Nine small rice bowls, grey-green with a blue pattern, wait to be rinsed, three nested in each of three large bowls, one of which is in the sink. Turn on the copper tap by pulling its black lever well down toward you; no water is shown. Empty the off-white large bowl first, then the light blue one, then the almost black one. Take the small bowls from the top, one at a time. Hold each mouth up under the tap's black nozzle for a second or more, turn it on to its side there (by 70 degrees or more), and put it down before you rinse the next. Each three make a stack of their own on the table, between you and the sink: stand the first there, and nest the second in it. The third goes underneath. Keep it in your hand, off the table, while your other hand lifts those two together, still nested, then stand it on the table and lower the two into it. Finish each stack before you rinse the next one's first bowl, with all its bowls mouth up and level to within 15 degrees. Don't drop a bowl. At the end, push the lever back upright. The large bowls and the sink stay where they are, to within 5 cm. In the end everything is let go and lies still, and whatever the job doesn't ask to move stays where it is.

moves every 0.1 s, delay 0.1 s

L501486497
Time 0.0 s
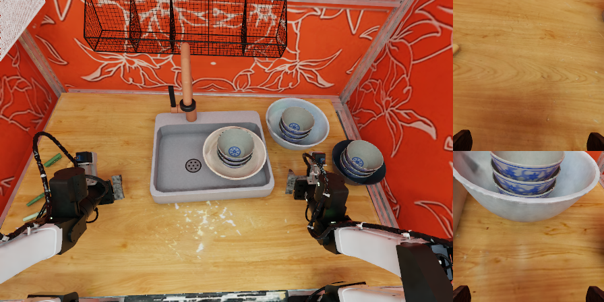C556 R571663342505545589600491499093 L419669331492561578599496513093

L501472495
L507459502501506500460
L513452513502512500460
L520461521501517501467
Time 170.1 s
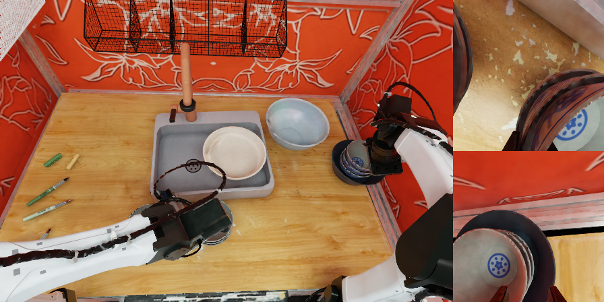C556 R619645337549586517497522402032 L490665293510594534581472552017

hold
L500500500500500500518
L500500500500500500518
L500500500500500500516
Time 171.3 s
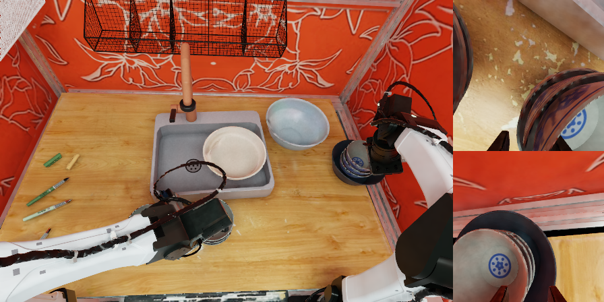C556 R619646337548586516497520402033 L490663293510594534581472552034

R502527511498499503500 L488456492501506502500
R501527509 L473463494501509505500
R500528508 L463472496501512508500
R499524504 L455483500501515510500
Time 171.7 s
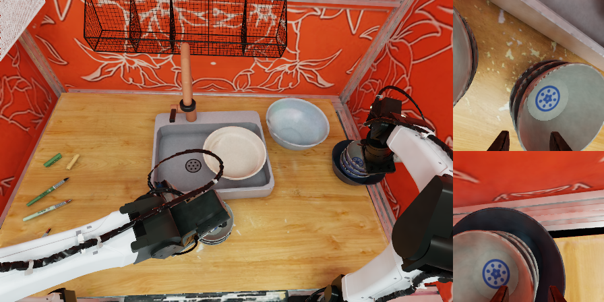C556 R620653341548587514496517402033 L487650292514592536583470546034

R498517502 L451490504501516511500
R498509502 L449498503500517511500
R498507501 L451503501499518512500
R498507499 L454504501499519511500
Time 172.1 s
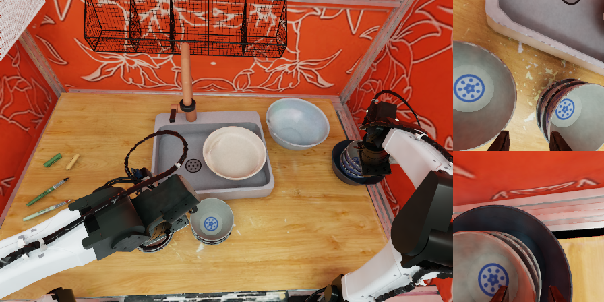C556 R621656341548587514496518402033 L473645295511592538589474536034

R497507499 L456504501499520510500
R498506498 L457505502499520509500
R499503500 L458506502499521509500
L460508502499521508500
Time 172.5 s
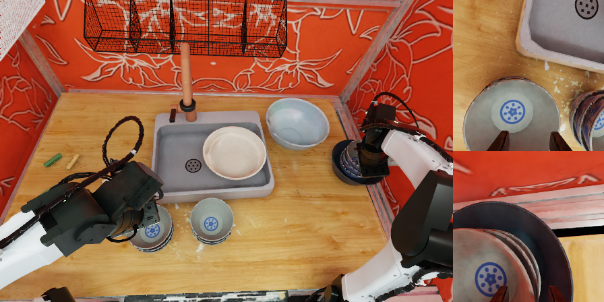C556 R620658341546588514496518402033 L458645298508592539595481525034

L461508502499522508500
L463508502499522508500
L464507503499523507500
L465507504499523507500
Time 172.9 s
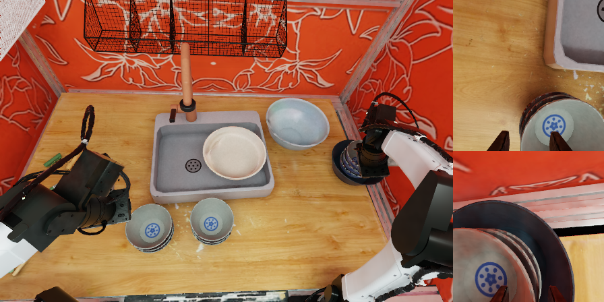C556 R620658341546588515496518402033 L443645301506592539599488512034

L466507504500524506500
L481506501500520504500
L485505501500520503500
L487504502501519503500
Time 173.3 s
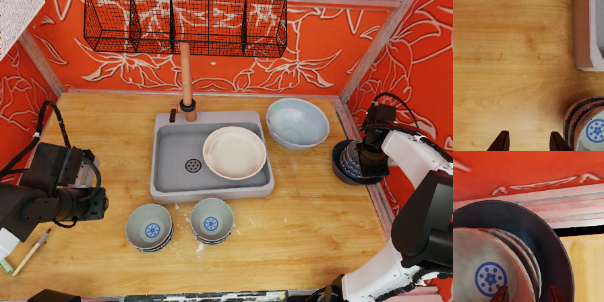C556 R620658341546588515497518402033 L432646302505593537600495499034

L483504504501516502500
L490504503501512501500
L495504503500512500500
L496504503500511500500
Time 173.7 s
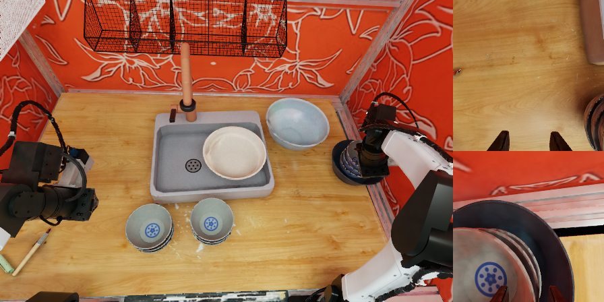C556 R620658341546588515497518402033 L426646303505593537599498490034

L493504504500509500500
L494502505501508500500
L496501505502508499500
L497500505502508499500
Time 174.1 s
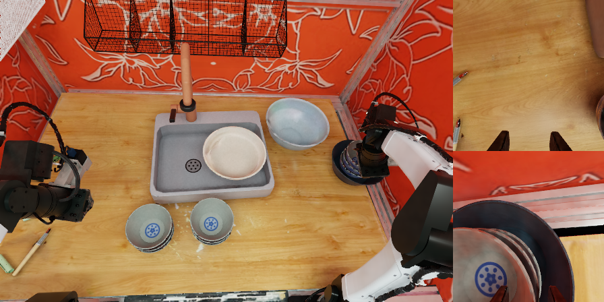C556 R620658341546588515497518402033 L422647303505593536599501485034

L497500506502507498500
L498500507502507498500
L500499507502506498500
L503497506503505498500
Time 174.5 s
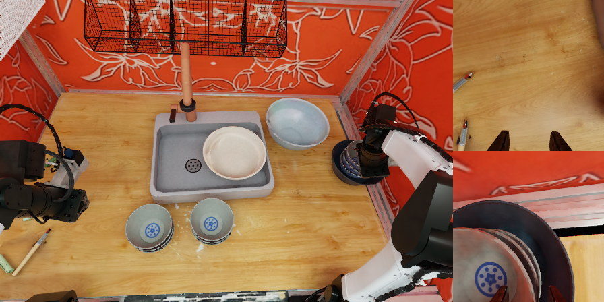C556 R620658341546588515497518402033 L420648303505594534598501481034

L505496506503504498500
L505496506503503497500
L504496506503502497500
L504496506503502497500
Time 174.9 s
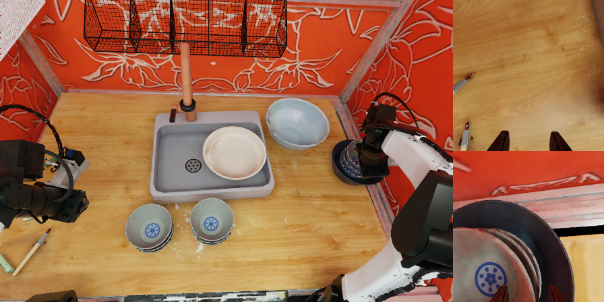C556 R620658341546588515497518402033 L420648303506594534598501480034

L503496506503502498500
L502497505503501498500
L501498504
L501499503
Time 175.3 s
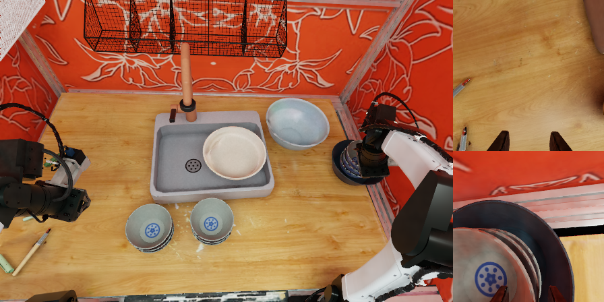C556 R620658341546588515497518402033 L421648305509593537598500478034

L500499501
hold
hold
hold
R500500499500501500468
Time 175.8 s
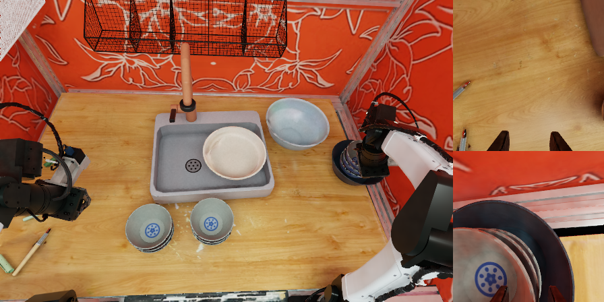C556 R620658341546588515497518402033 L421647305509592537598499478034

R500499499500501500468
R500499499500501500486
R499499500500500500495
R499499501500500500495
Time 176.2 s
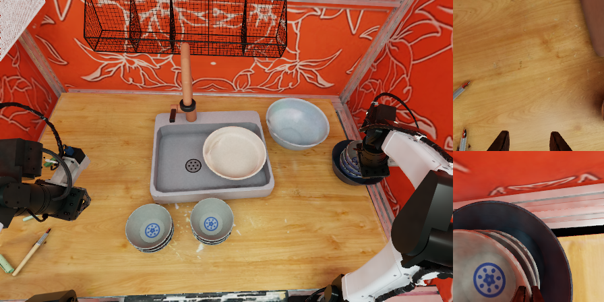C556 R620658341546588514496518402006 L421647305509592537598499478034

R499499501500500500495
R500490501
R500482500
R499468500
R498456503
R491451504503495499495
R485450504504489499495
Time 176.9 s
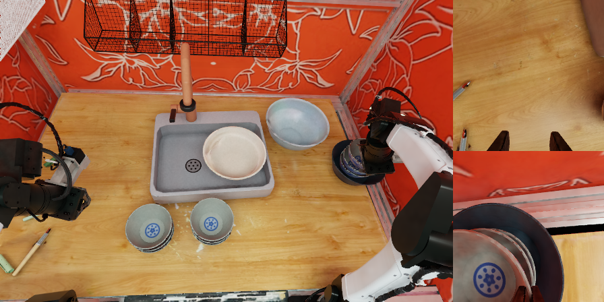C556 R620650340545589512496515401006 L421647305509592537598499478034

R472457503504484500495
R462463506505479500495
R456472510505477501495
R454480511505476501495
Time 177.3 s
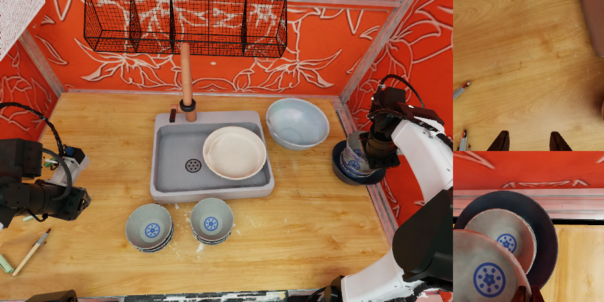C556 R611640340543588520513516402006 L421647305509592537598499478034

R454489510504477501495
R453494509504477502495
R453493512505477502495
R454490515507476502495
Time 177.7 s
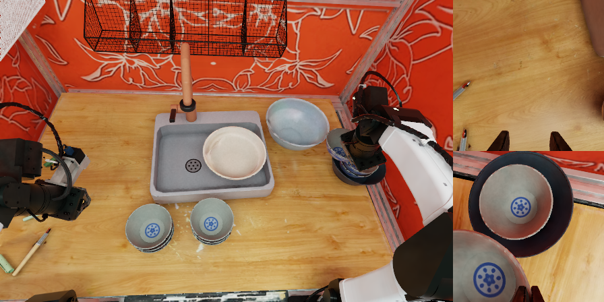C556 R596640339536590526535514407006 L421647305509592537598499478034

R454488518508476502495
R453487519509476502495
R452487520509476503495
R451487520509476503495
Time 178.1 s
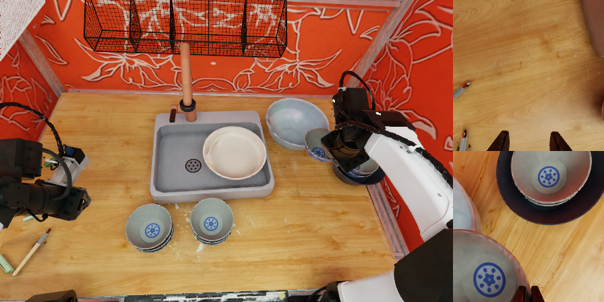C556 R583640340527590534555515418006 L421647305509592537598499478034

R451487520509476503495
R450487520509476503495
R450486520509477504495
R450485521509477504495
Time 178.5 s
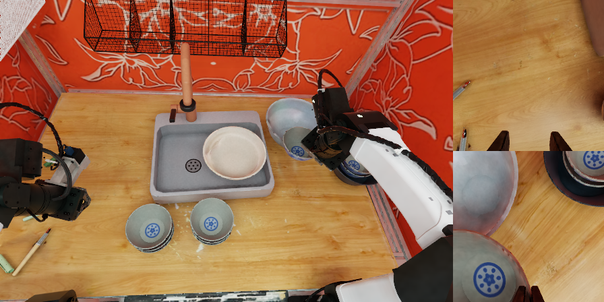C556 R569639342518590540572516433006 L421647305509592537598499478034

R449484522508476505495
R448484524509476505495
R446483527509476505495
R445485528509476505495
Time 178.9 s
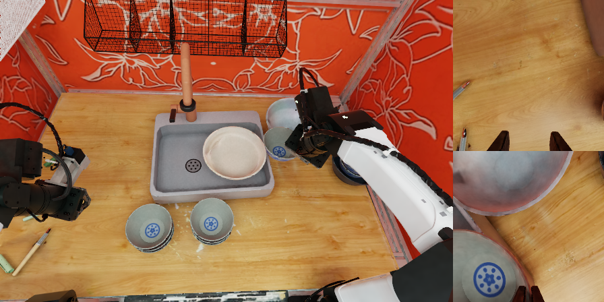C556 R556639343507590544585517450006 L421647305509592537598499478034

R444485528508476505495
R444484527508476506495
R443483527508476506495
R442483526509476507495
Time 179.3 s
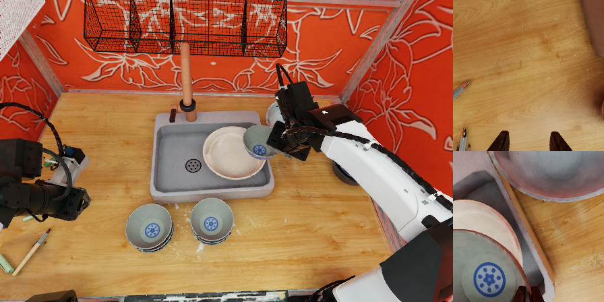C556 R542638346497590544594518470006 L421647305509592537598499478034

R441483526509476507495
R441484525508475507495
R440483525508475507495
R440483523508475507495
